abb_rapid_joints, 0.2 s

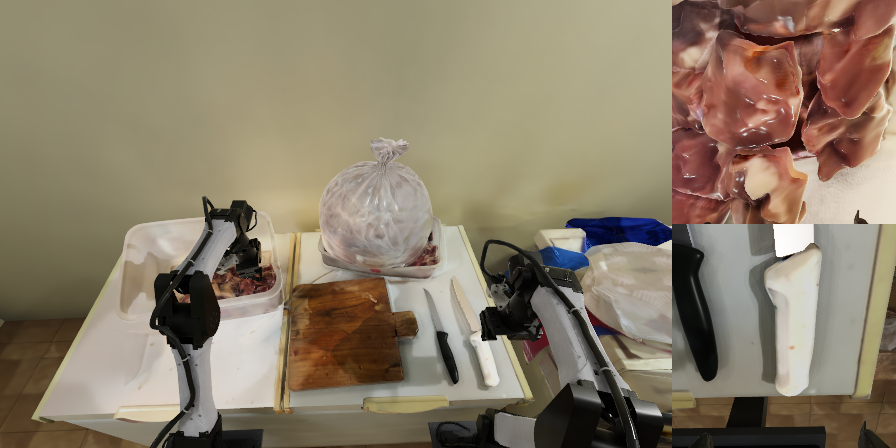R joints -16 76 64 -78 0 -14, 200 -366 152, 1 -1 -100, -2 -100 1, 64. L joints -4 129 117 -74 8 -104, 454 254 102, 7 -13 -99, 98 17 5, 60. Camera -89 6 886, 68 0 -74, -3 -100 -3
T_ROB_R: MoveAbsJ [-15.8,76.1,63.9,-77.9,0.4,-14.3], vmax, fine, tool0;
T_ROB_R: g_MoveTo 63.6;
T_ROB_L: MoveAbsJ [-4.3,128.9,116.8,-73.8,7.7,-103.9], vmax, fine, tool0;
T_ROB_L: g_MoveTo 59.6;

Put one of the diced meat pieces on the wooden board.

T_ROB_R: g_MoveTo 63.7;
T_ROB_L: MoveAbsJ [-4.6,129.4,113.9,-72.5,7.7,-103.1], vmax, fine, tool0;
T_ROB_L: g_MoveTo 59.9;
